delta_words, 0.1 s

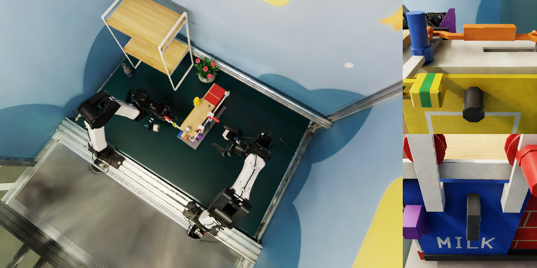R 95 832 166, -76 34 55, 58 -1 81, 91. L -130 894 270, 86 -1 -52, 1 100 0, 30. Camera 1007, 1 98 21, 100 -1 0

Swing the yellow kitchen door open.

R right 0 tipaway 0 open 1 L right 17 down 1 near 9 ccw 1 open 1
